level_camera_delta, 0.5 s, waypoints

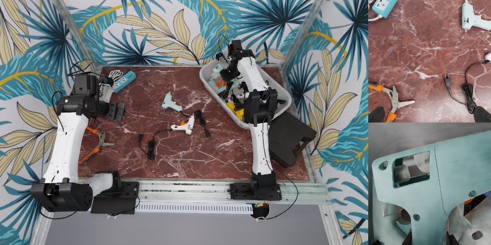R 214 827 731, -8 93 36, 83 -14 54, 33. L -295 678 440, 11 86 50, 98 0 -22, 91. Camera 928, -1 87 49, 100 2 0

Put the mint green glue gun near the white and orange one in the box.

R488520516504498503521 L500500500500500500501
